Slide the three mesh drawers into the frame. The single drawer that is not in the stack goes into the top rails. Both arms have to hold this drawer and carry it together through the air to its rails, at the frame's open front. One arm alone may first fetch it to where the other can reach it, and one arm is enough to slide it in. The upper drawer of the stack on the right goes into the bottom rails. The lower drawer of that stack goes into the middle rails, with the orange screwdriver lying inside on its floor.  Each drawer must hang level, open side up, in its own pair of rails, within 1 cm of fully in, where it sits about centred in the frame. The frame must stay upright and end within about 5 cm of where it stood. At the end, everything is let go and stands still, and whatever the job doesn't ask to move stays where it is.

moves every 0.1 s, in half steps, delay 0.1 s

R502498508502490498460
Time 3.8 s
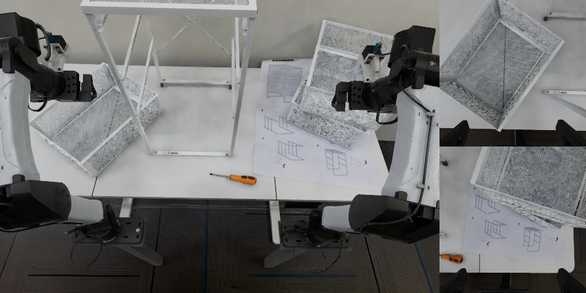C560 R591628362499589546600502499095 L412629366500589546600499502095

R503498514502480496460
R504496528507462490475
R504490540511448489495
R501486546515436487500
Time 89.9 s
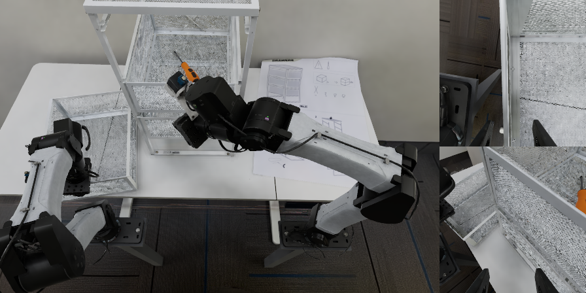C560 R482623346439559553565499576049 L402683322473596496482499598045

L504452500
L498402496508502502500
L497372484516502505500
L502366470530506510500
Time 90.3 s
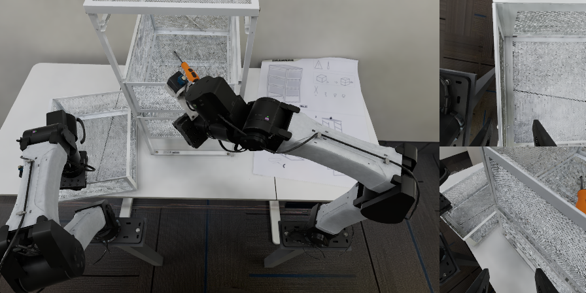C560 R482623346439559553565499576049 L403676324474597499482496598045

L506376460539510514500
L518396473545516515500
L522404497549518513500
L531402524554522507500
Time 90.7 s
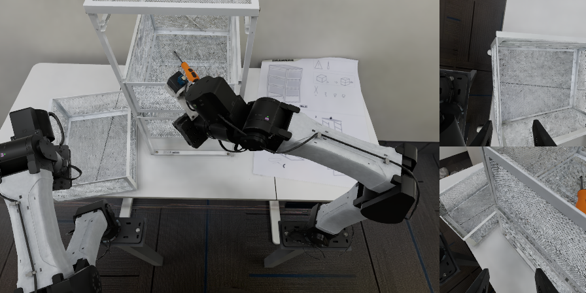C560 R482623346439559553565499576049 L403652321466590528485466593045

L536396538558526503500
L542390532564526502500
L545384527568526500500
R476510495500492498500 L549380515570528500500
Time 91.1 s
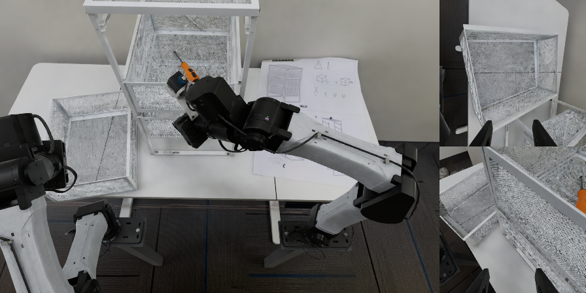C560 R482623346439559553565499576049 L409636323469577556495440580045

R455522489498484494500 L550374507572528496500
R413544479497468490500 L546368499572528494500
R384552469495454488500 L538364492575524490500
R366552463496446492500 L535360488575524488500
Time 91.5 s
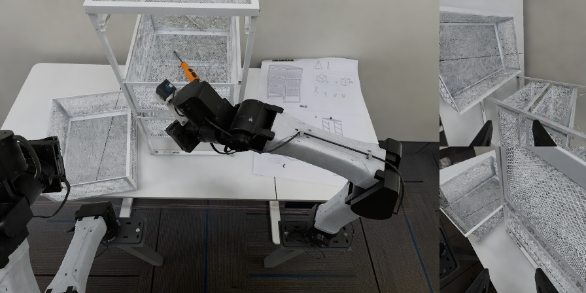C560 R475630344439565546558497581049 L417619322482554582505417556045

R364552456496442494500 L535356482575526486500
R368554453498440496500 L531348476575528486500
R371556451498438498500 L530342470575528484500
R375562447498438500500 L526338461577530484500
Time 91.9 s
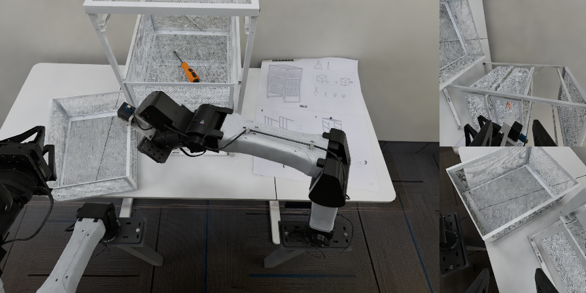C560 R454644339435571526534497594049 L422601318498526596505404526045

R377568445496436500500 L523334453577532482500
R383576439496436502500 L519332445579534482500
R389582438496436502500 L516328437579534482500
R419568443498446504500 L509352442567526484500
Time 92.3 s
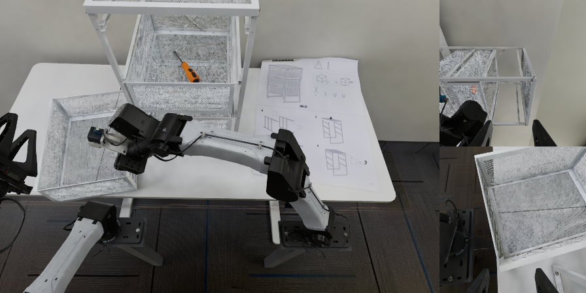C560 R435659333433574505506499600049 L426581312516495599499400495045

R441548453498456504500 L507374448557520487500
R472516468498472504500 L504414462541512490500
R483490483500482506500 L503442476528508494500
R495484488498490504500 L503462484520506497500
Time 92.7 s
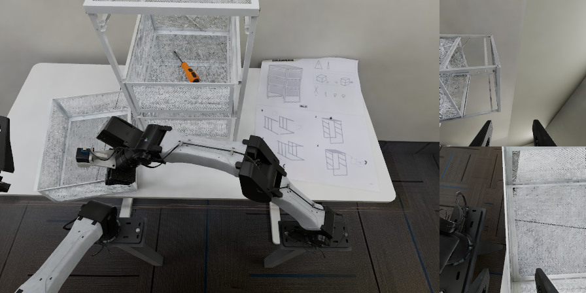C560 R426669327433574492487500599049 L426567307524474593492404475045

R498488492498492504500 L501468486518504499500
R498490492498494502500 L501472486516504499500
R500492494 L501474488514502499500
R500492496 L501478490512502499500
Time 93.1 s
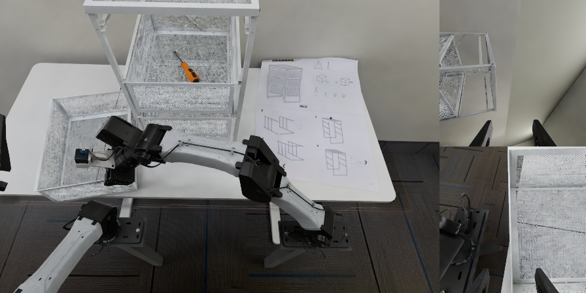C560 R426668326432573490485500599049 L426565306525470592490405472045

R500494498 L500486492510500501500
L500492494506500500500
L500498496
R502504502
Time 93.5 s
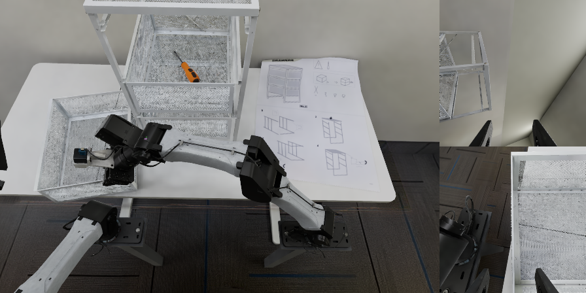C560 R425667326432572488483500599049 L427563305525466591489406468045

R502506502
R500504502
R500504502
R500504502
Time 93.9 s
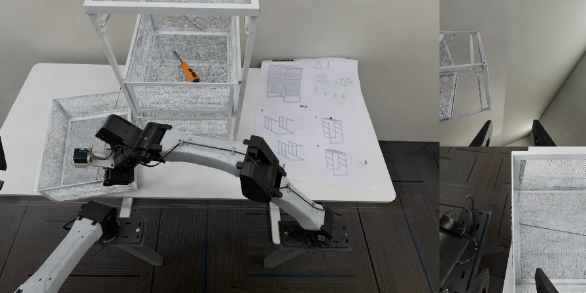C560 R426667325432572488483500599049 L427562305526465590490406467045

R500504502
R500504502
R500504502
R500504502
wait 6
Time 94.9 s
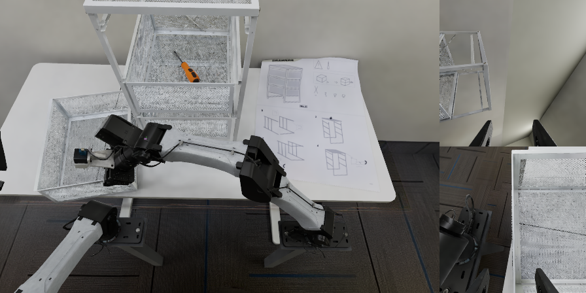C560 R426667325432573488483501599049 L427563305526466590490406467045

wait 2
R496506498
R494510498
R492516496
R490516495
R490514493
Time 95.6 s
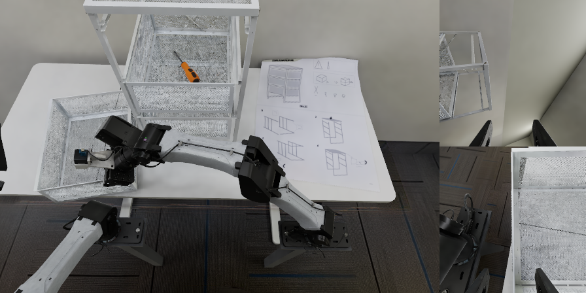C560 R425668326432573488483501599049 L427563305526466590490406467045

R490516493
R488518491
R488520491
R489522489
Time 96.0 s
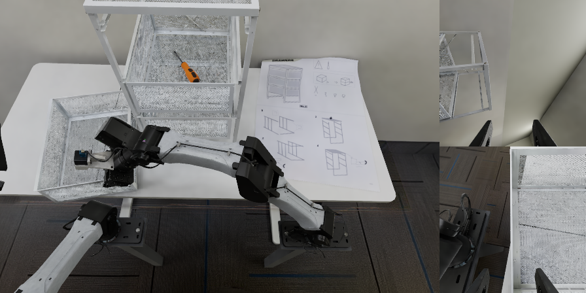C560 R424670326432573488483500599049 L427563305526466590490406467045

R489520489
R488520491
R490522491
R490522491
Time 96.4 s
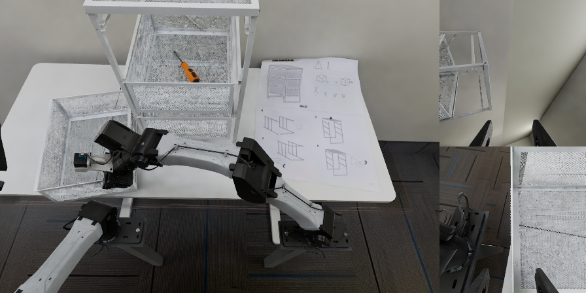C560 R423673325432572488483500598049 L427563305526466590490406467045

R490522491
R491522489
R493522490
R494524492
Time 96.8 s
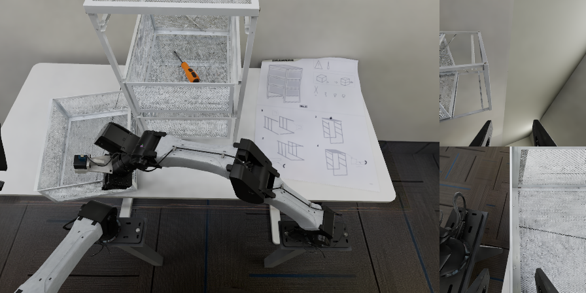C560 R422675325432572488483500598049 L427563305526466590490406467045

R496526492
R498528492
R498530492
R498522492
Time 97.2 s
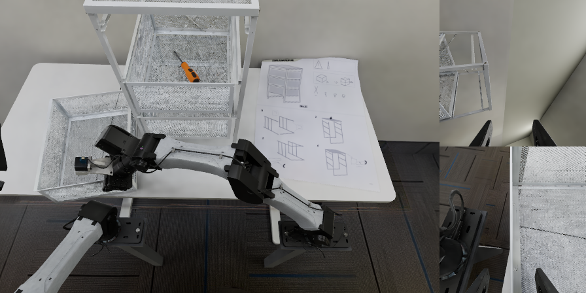C560 R421678325432572488483500598049 L427563305526466590490406467045

R496520492
R498524492
R498530492
R500500500500500500500
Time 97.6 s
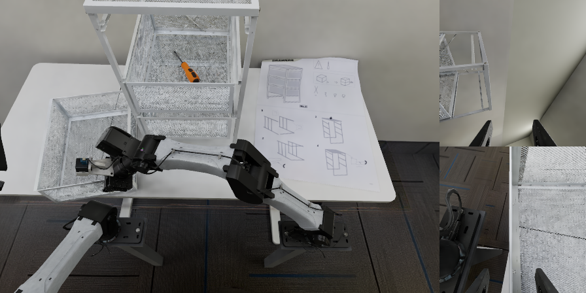C560 R420679325431571488482499598049 L427563305526466590490406467045

R500500500500500500500
hold
hold
R502498498500500498460
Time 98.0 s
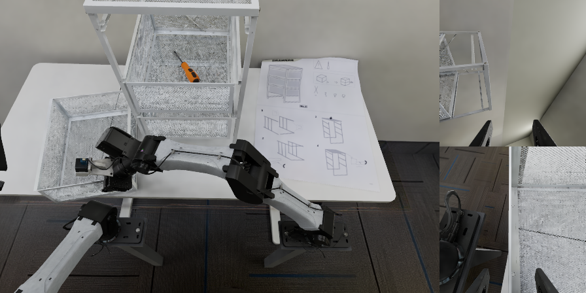C560 R420679325430571488482499598049 L427563305526466590490406467045

R502496498500500498460
R502496498500500498469
R502498498500500498490
R500496502
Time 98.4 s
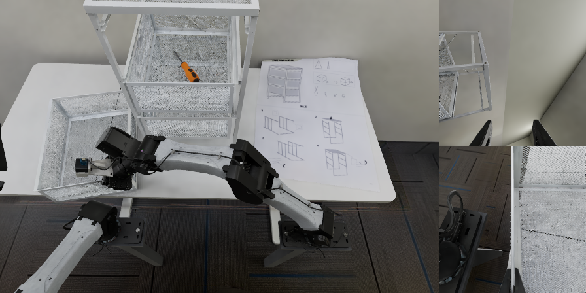C560 R420679325430571487482500598003 L427563305526466590490406467045

R500498502
R487460509509500511500
R475424513517498523497
R463378518524498537497
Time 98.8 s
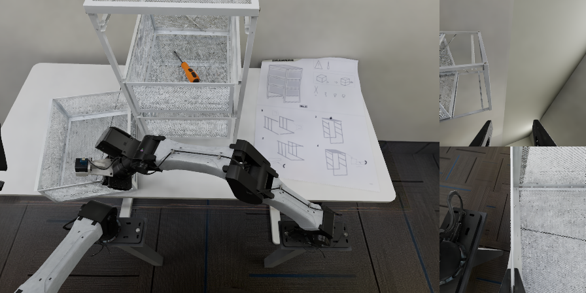C560 R420679325431571487482500598003 L427563305526466590490406467045

R453332523533496550497
R453334523531496550497
R453336523531496550497
R451338523531496550497
R449340523531496552497
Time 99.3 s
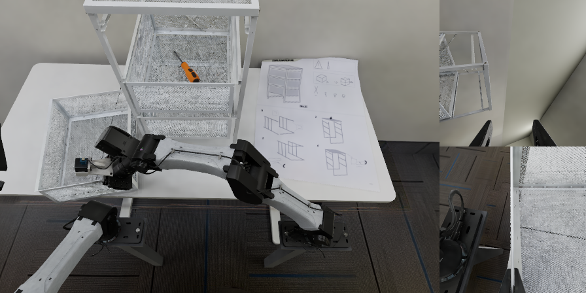C560 R421678325432572487482500598003 L427563305526466590490406467045

R449340523531498552497
R447342523531498552497
R447344523529498552497
R447346521529498552497
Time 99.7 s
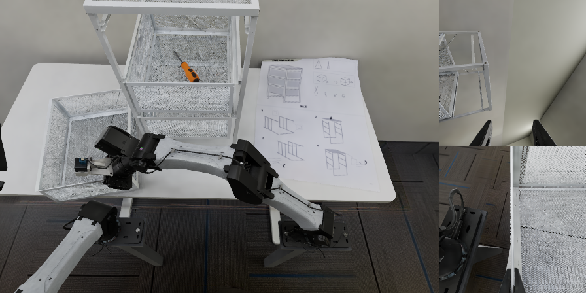C560 R421678325432572488482499598003 L427563305526466590490406467045

R449358517525496549497
R451326515527496558497
R453338511521496553497
R455360510517498549497
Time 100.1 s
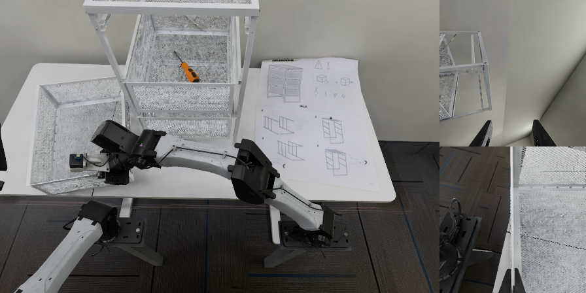C560 R419669327428569493481489598003 L427563305526466590490406467045

R451342513523498553497
R470328504525496549497
R476356503520498541497
R492334494522496537497
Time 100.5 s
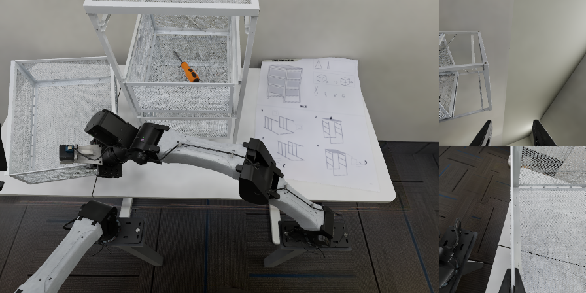C560 R417655328420560497481479596003 L427563305526466590490406467045

R511322483526492535497
R507354484522492531497
R517348475526488534497
R526346461526482534497
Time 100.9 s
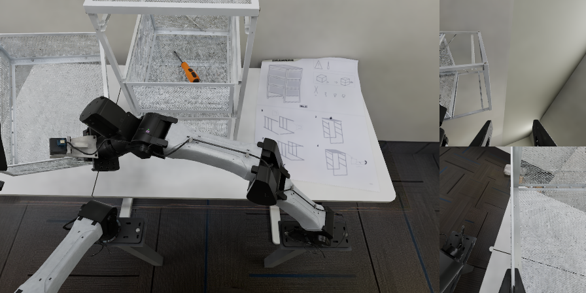C560 R420637325416555500480469593003 L427563305526466590490406467045

R537344446526478532497
R548344427520472529497
R553350411514468529497
R547374410507470526497
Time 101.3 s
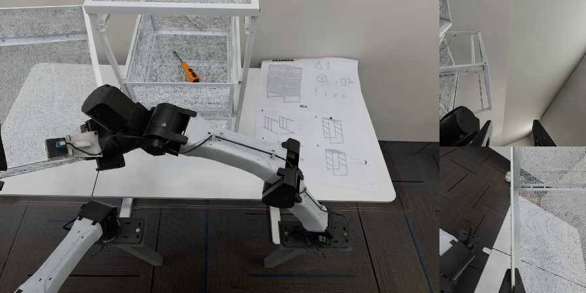C560 R429620318414552498473459587003 L427563305526466590490406467045

R541398414499470522497
R534420422493474518497
R515450445491480514497
R513462445487480509497
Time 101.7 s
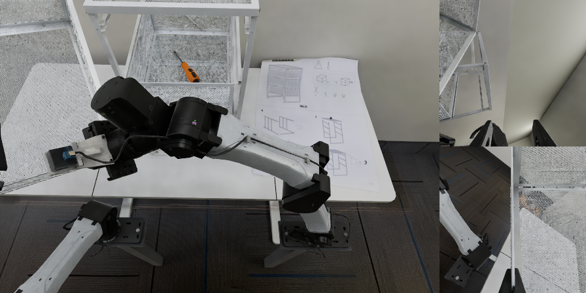C560 R439606305413549488464456582003 L427563305526466590490406467045

R517462441486480507497
R526454429482480507497
R520446435483482513497
R524436429479482515497
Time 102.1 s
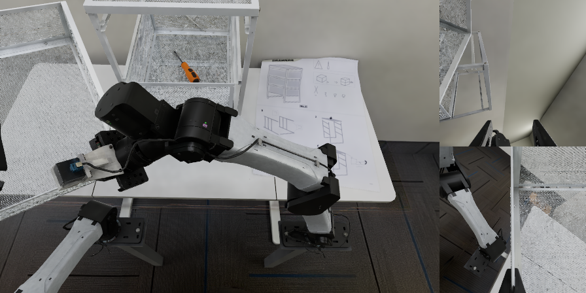C560 R446607298418555482456462582003 L427563305526466590490406467045

R526432425477480517497
R528436421473482515497
R516448437475484513497
R516460435473486509497
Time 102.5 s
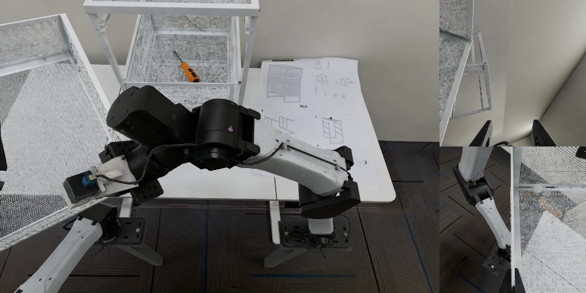C560 R453602290420555474451467581003 L427563305526466590490406467045

R514470429472484504497
R521468415468482502497
R512468423470482506497
R520464423466486506497
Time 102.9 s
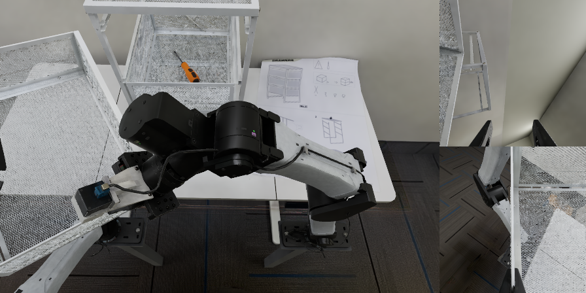C560 R462600281425558468448478582003 L427562305526465590490406466045

R526462425462490504497
R528460429460492504497
R533462448454502501497
R536466464452512497497
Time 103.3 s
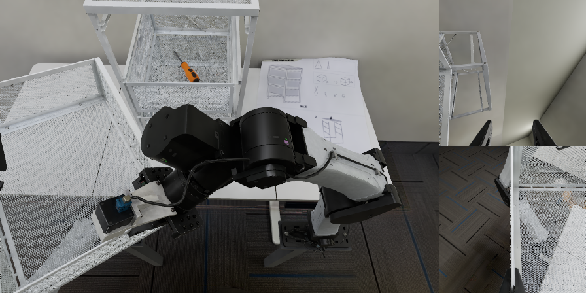C560 R473598273429558460446491584003 L427563305526466590490406467045

R531472486450522495497
R522474505450534497497
R509490511452538497497 L498496498
R495506510452540495497
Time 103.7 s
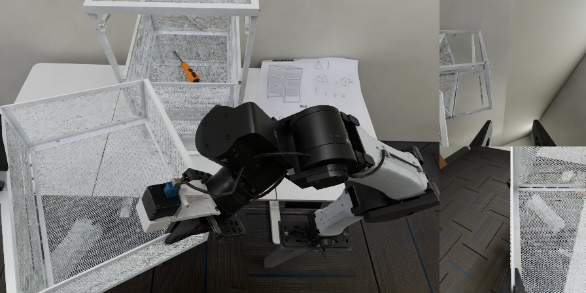C560 R488594271429555457455511589003 L427563305526466590490406468045

R481520509452542495497
R472532504450542497497 L500496498
R464554498452538495497 L500496498
R460568494452534495497 L500496498
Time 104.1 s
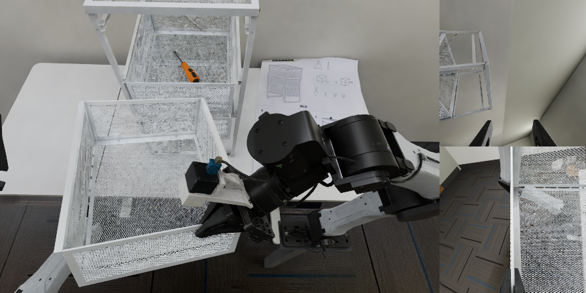C560 R498598274424553463476529592003 L427563305526466590490406468045

R448558493460526498497 L500496498
R444562493466520496497
R442566495472516494497
R446578495476514493497
